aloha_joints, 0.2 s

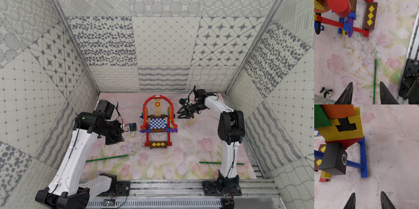R joints 9 124 103 -61 -55 -74, 416 -101 123, -5 82 -57, 99 -1 -11, 38. L joints -12 67 83 -90 13 68, 190 231 257, 21 -29 -93, -97 -16 -17, 41. Camera -118 57 881, 64 -1 -77, 0 -100 0
[-0.209, 1.172, 1.452, -1.569, 0.226, 1.188, 0.45, 0.157, 2.163, 1.789, -1.062, -0.960, -1.299, 0.41]

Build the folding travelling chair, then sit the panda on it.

[-0.079, 1.240, 1.373, -1.557, 0.408, 1.395, 0.44, 0.148, 2.249, 1.758, -1.052, -1.052, -1.352, 0.42]
